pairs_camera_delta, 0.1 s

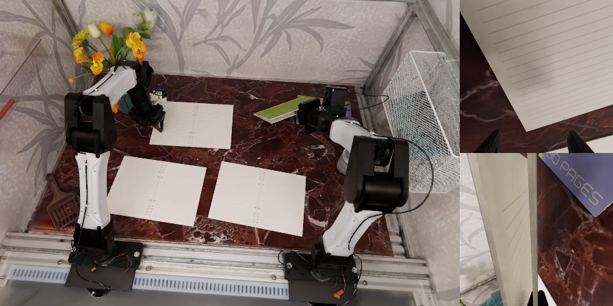R 231 -140 961, -33 -31 89, 25 88 40, 2. L -272 -92 1005, 11 60 79, 94 21 -29, 58. Camera 860, 2 -53 -85

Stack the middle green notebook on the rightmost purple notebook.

R: position x=+40 y=-22 z=+0 rotation rx=+5.8 ry=+5.2 rz=+9.5 grip=-2 | L: position x=+0 y=-1 z=-2 rotation rx=+0.3 ry=+0.0 rz=-0.2 grip=+1
